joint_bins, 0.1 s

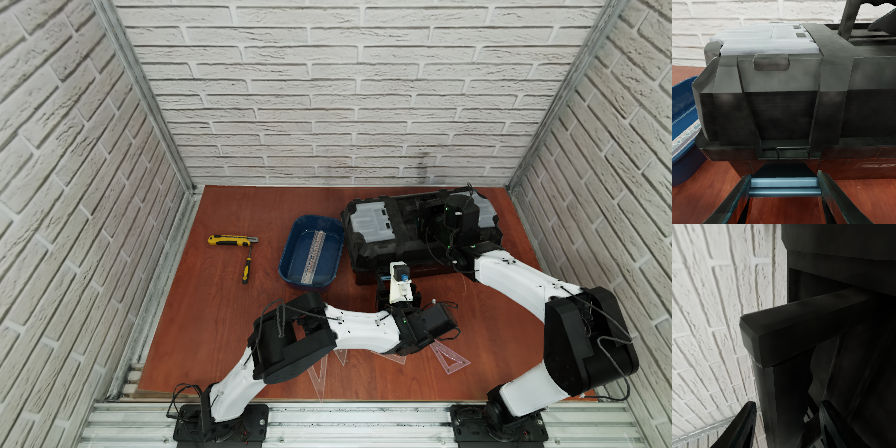R joints 17 90 56 12 -1 93, 462 -165 211, 88 28 -38, -38 -6 -92, 44. L joints -71 125 83 -14 -71 -54, 301 -83 119, 95 14 -27, 14 -99 -1, 48. Camera -118 53 878, 62 0 -78, 0 -100 0

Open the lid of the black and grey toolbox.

128 128 128 127 128 128 76 128 128 128 128 128 128 126
